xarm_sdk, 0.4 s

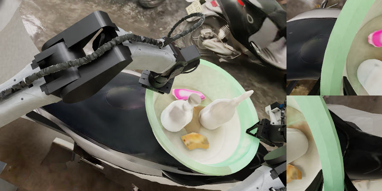R 424 -544 978, 26 9 -96, -1 -100 -10, 31. L 428 -135 957, 29 -12 -95, 3 -99 13, 33. Camera -2 1 1570, 52 -16 -84, 29 -89 35
right.set_servo_cartesian([424.0, -543.7, 977.6, -174.2, -14.7, -2.2])
right.set_gripper_position(287)
left.set_servo_cartesian([427.9, -134.8, 957.4, 172.3, -16.3, 3.7])
left.set_gripper_position(302)

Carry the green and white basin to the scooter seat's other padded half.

right.set_servo_cartesian([436.6, -539.5, 1003.8, -175.4, -18.4, -1.1])
right.set_gripper_position(184)
left.set_servo_cartesian([439.9, -132.0, 985.5, 171.6, -20.0, 3.8])
left.set_gripper_position(207)
